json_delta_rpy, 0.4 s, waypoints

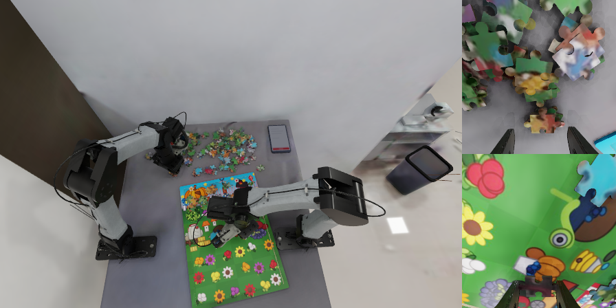R 43 -89 28, 0 -1 -100, 80 60 0, 36. L 289 170 29, 0 2 -100, -54 -84 -2, 51. Camera -163 -49 876, 51 -2 -86, -5 -100 -1

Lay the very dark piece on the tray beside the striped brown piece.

{"right": {"position": {"x": -0.2, "y": -4.0, "z": -2.2}, "rotation": {"roll": 0.0, "pitch": -0.1, "yaw": -0.8}, "grip": 0.35}, "left": {"position": {"x": -3.6, "y": -1.8, "z": 0.2}, "rotation": {"roll": -1.5, "pitch": 0.5, "yaw": 0.6}, "grip": 0.57}}
